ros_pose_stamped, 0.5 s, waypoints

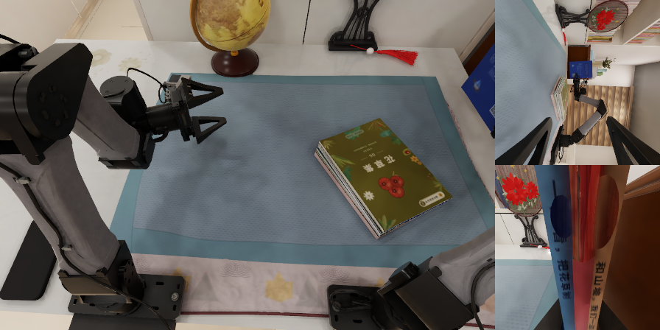R 427 -547 101, 100 1 -3, 1 -100 2, 18. L 355 92 129, 33 -94 -2, 4 -1 100, 80. Camera -35 -2 548, 51 5 -86, 6 -100 -2
right_pose: {position: {x: 0.4266, y: -0.5469, z: 0.1011}, orientation: {x: 0.717, y: 0.010, z: 0.697, w: 0.002}}
right_gripper: {position: 0.0176}
left_pose: {position: {x: 0.3546, y: 0.0915, z: 0.1294}, orientation: {x: 0.703, y: 0.132, z: 0.104, w: 0.691}}
left_gripper: {position: 0.0798}

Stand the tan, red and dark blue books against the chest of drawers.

right_pose: {position: {x: 0.4199, y: -0.5831, z: 0.0547}, orientation: {x: 0.698, y: -0.107, z: 0.702, w: -0.093}}
right_gripper: {position: 0.0000}
left_pose: {position: {x: 0.3542, y: 0.0909, z: 0.1254}, orientation: {x: 0.703, y: 0.137, z: 0.095, w: 0.691}}
left_gripper: {position: 0.0805}
